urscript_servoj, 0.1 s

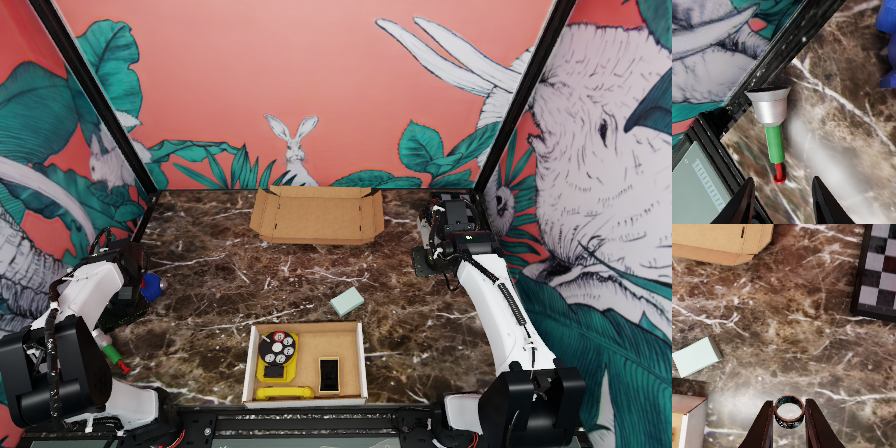R joints 4 75 71 -57 -1 -3, 316 -276 191, 46 5 -89, 14 -99 2, 20. L joints 17 84 57 -63 -29 -29, 205 452 97, -14 47 -87, 68 -59 -43, 44. Camera -126 -58 870, 64 -1 -77, -1 -100 0
servoj([0.0758, 1.3172, 1.2315, -0.9924, -0.0204, -0.0562]) # right
rq_move(201) # right
servoj([0.2968, 1.4656, 1.0011, -1.0948, -0.5137, -0.5008]) # left
rq_move(139) # left

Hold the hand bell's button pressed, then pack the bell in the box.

servoj([0.0754, 1.3376, 1.2357, -0.9328, -0.0501, -0.0827]) # right
rq_move(211) # right
servoj([0.3087, 1.4920, 0.9615, -1.0666, -0.5712, -0.5376]) # left
rq_move(140) # left
